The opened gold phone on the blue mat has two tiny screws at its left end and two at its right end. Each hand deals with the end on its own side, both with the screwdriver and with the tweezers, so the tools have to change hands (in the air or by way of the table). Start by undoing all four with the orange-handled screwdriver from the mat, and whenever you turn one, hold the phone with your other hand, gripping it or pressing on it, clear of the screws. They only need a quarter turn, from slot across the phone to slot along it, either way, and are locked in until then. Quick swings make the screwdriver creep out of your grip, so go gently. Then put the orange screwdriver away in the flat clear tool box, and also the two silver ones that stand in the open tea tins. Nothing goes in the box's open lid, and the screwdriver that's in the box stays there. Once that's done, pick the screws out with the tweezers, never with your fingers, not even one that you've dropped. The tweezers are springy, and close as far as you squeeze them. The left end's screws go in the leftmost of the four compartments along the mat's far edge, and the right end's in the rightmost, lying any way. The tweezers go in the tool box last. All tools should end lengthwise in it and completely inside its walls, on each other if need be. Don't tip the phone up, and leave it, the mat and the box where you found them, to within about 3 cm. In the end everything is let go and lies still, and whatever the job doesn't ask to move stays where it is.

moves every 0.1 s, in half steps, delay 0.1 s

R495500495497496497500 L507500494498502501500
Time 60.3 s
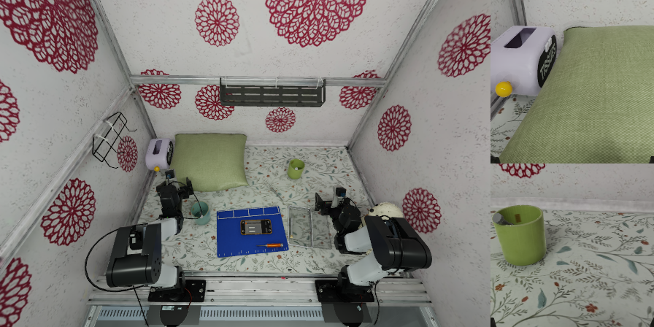C549 R594691373496519598600498504093 L426681384478523595597500523094

R487500491494494493500 L512498490496504499500
R471500479490486486495 L525496477491508498500
R456498469486478479495 L538496465487512497500
R441508458476468473493 L554498454482516497500
R434520450469464469495 L561508450476518496500
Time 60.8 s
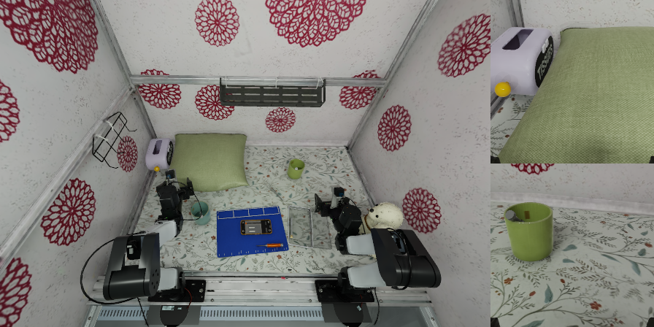C549 R591688371492522597599493509088 L428678381480524595598500521094

R431532447461462465493 L564520445472518495500
R429538447459462464495 L561528444467518495500
R430536449458462462493 L560528440467518495500
R433534446458462462495 L560526440465518493500
R438530442460462461493 L562516439467518495500
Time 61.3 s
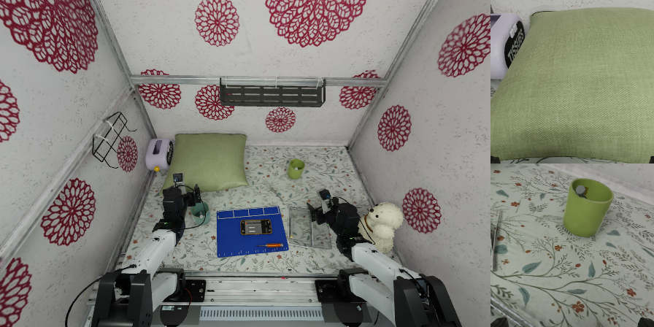C549 R577689362476540588591477535077 L440676372492535593600500508094

R442524441462464461495 L562508441469518494500
R444520441464466460493 L562500441471518493500
R447516442466466460495 L560500440471516493500
R451514443468468461493 L559500438469516494500
R453514444468468461495 L557500436470516496500
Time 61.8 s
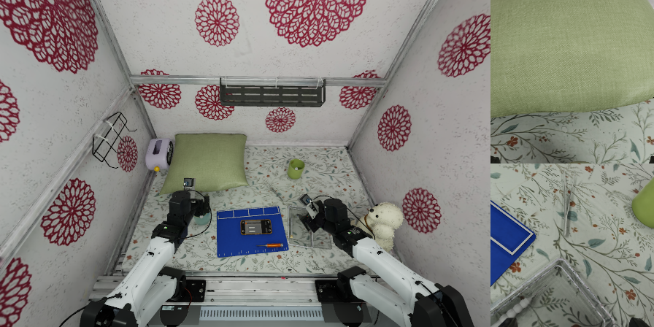C549 R563691352467563570572470562067 L454677361507549587600497494094

R455514442468468461493 L553504437472514495494
R455510444470468461495 L551508438472512497494
R455506444470468461493 L549516439472512497486
R456506446472468460495 L548520443474510497489
R456506446472468460493 L547522445476510496483
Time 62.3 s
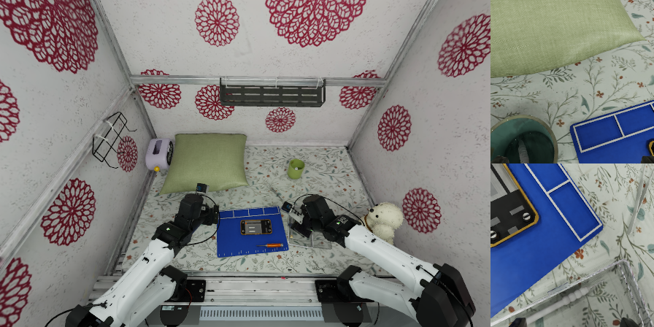C549 R550693342468582548548470582056 L467678350521562576598493480081

R457506443473468462500 L548522447476510496488
R459504443471468462494 L548520449478510496482
R462502444473468462500 L549518453478508496488
R480500458479478470500 L533508468485504498494
R485502461482480472495 L526504474487502497490
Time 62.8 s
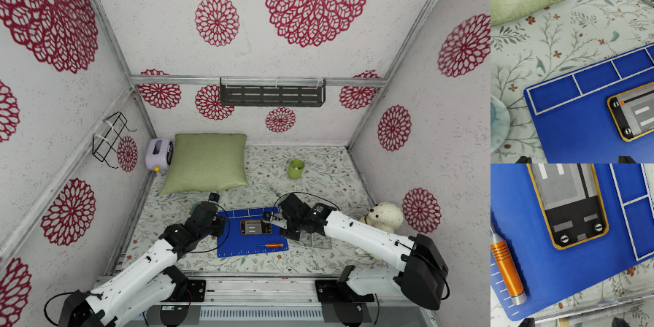C549 R538693333479594528522477595047 L479685340530572563594487469055

R487504462482482474495 L523502477489500497490
R479502462483478476500 L525502477491502496495
R488500472487484483500 L517498485493502498500
R497504476487488485500 L510494491
R498508480490490486500 L508494492496500499500
